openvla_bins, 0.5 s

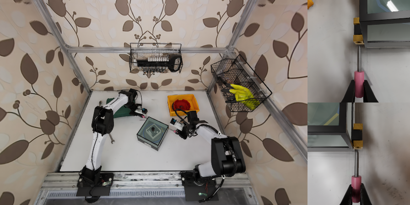R 166 212 901, -46 35 82, 49 -67 56, 13. L -93 104 990, 52 64 56, -47 77 -44, 13. Camera 885, 0 -63 -78

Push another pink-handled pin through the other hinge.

120 124 132 128 128 128 0 135 130 125 128 128 128 0
